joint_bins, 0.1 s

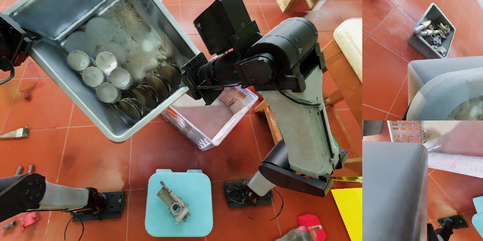R joints 40 108 146 -93 -8 88, 291 -40 364, 34 46 -82, -62 -55 -56, 15. L joints 6 98 137 -77 10 -39, 400 319 429, 78 -9 -62, 36 -74 57, 16. Camera 57 0 709, 37 -6 -93, -7 -100 4

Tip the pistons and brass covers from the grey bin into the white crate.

121 128 132 125 127 122 0 120 131 132 131 123 124 0
